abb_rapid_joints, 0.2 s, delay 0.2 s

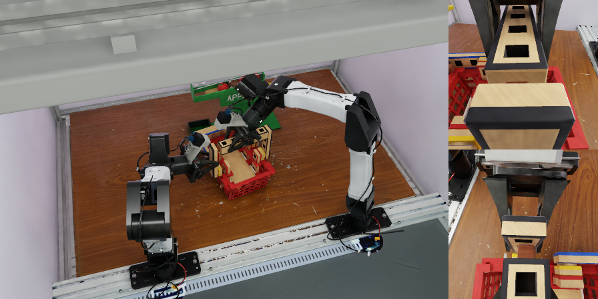R joints 43 102 93 -54 -38 -50, 248 49 208, -13 68 -72, 98 18 -1, 31. L joints -11 69 30 2 65 33, 235 104 168, 15 -95 -26, -99 -16 2, 31. Camera -598 311 1164, 65 -19 -74, -27 -96 1
T_ROB_R: MoveAbsJ [43.0,102.4,93.3,-54.2,-37.6,-49.9], vmax, fine, tool0;
T_ROB_R: g_MoveTo 31.2;
T_ROB_L: MoveAbsJ [-11.3,69.3,30.2,2.2,64.7,33.3], vmax, fine, tool0;
T_ROB_L: g_MoveTo 31.1;

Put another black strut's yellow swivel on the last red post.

T_ROB_R: MoveAbsJ [43.1,102.4,93.3,-54.3,-37.6,-49.9], vmax, fine, tool0;
T_ROB_R: g_MoveTo 0.0;
T_ROB_L: MoveAbsJ [-11.3,69.6,29.3,3.6,63.9,32.6], vmax, fine, tool0;
T_ROB_L: g_MoveTo 0.0;
